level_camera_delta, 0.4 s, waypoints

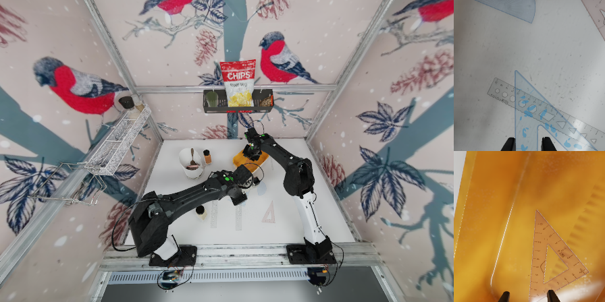R 133 721 560, -14 94 31, 87 27 -42, 28. L 63 671 284, 33 92 19, 39 5 -92, 18. Camera 798, -1 76 65, 100 1 0

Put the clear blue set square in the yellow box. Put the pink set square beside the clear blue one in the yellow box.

R628454497517474470499 L532497622507481493487
